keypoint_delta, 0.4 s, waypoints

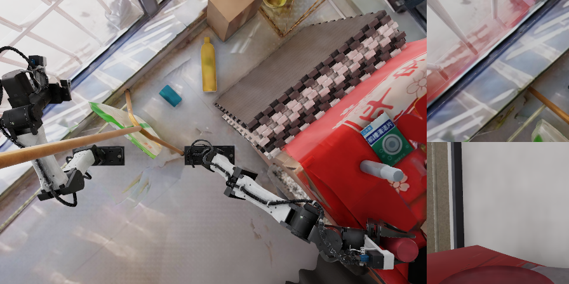R 473 752 -297, 91 -41 -1, 0 3 -100, 52. L -473 1120 112, 1 88 47, 100 -1 1, 93. Camera 852, 3 100 -7, 100 -3 0

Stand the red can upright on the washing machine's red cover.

R499505504506517465507513547 L500500500505500500496500500
